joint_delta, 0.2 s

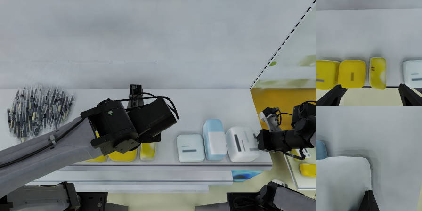R joints -23 72 36 -49 -22 -20, 203 -322 43, 22 32 -92, -1 -94 -33, 0. L joints -62 81 76 -70 -25 -58, 205 92 195, 49 1 -87, 0 -100 -1, 87. Camera -17 31 715, 49 0 -87, 0 -100 0

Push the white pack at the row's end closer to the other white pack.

R515499494491483512500 L500500500500500500501
